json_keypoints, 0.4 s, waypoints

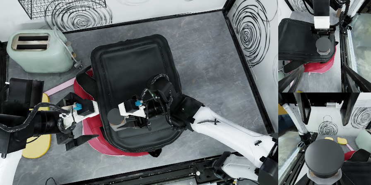R 220 47 229, -9 93 -35, 100 9 -1, 46. L 214 121 319, 5 -71 -70, -100 -10 2, 88. Camera 76 8 894, 32 -6 -95, -18 -98 0
{"right": {"points": [230.1, -64.8, 271.0, 187.1, 44.1, 228.9, 252.3, 49.9, 228.5]}, "left": {"points": [207.6, 206.6, 403.4, 160.0, 116.0, 320.6, 267.5, 126.4, 318.0]}}

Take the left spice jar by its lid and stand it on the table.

{"right": {"points": [230.1, -64.8, 271.0, 193.3, 44.6, 228.9, 246.1, 49.4, 228.6]}, "left": {"points": [212.1, 152.4, 373.2, 169.1, 62.8, 289.5, 268.2, 72.3, 287.6]}}
